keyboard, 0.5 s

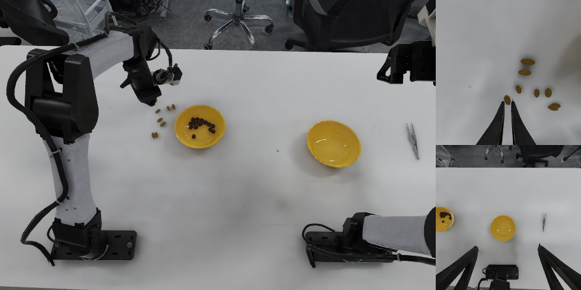R 361 392 355, -1 88 47, 100 1 -1, 92. L -215 675 508, 1 100 2, 49 2 -87, 9. Camera 715, -1 89 46, 100 1 0

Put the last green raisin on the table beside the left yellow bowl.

L> w1 x1
